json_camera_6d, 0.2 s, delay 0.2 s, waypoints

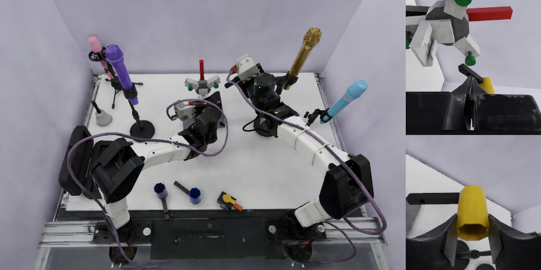R 174 -200 869, -13 -74 66, 83 -45 -33, 41. L 46 -145 883, -3 -81 59, -2 -59 -81, 0. Camera 948, -1 -51 -86
{"right": {"position": [0.174, -0.200, 0.869], "rotation": [-0.542, -0.505, -0.672, 0.830, -0.448, -0.332], "gripper": 0.041}, "left": {"position": [0.046, -0.145, 0.883], "rotation": [-0.999, 0.036, -0.007, -0.015, -0.586, -0.810], "gripper": 0.000}}

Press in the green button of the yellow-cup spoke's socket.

{"right": {"position": [0.164, -0.224, 0.851], "rotation": [-0.516, -0.447, -0.731, 0.846, -0.397, -0.354], "gripper": 0.000}, "left": {"position": [0.046, -0.145, 0.884], "rotation": [-0.999, 0.037, -0.006, -0.017, -0.587, -0.810], "gripper": 0.000}}
